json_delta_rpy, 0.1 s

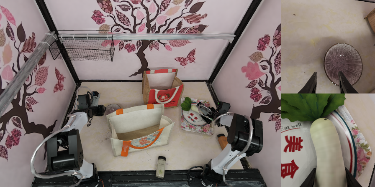R 403 -405 34, 67 12 -73, 58 -70 41, 46. L 396 299 111, 63 -28 -72, -17 -96 23, 36. Camera -124 68 896, 64 -3 -77, -2 -100 2

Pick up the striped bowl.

{"right": {"grip": 0.28}}
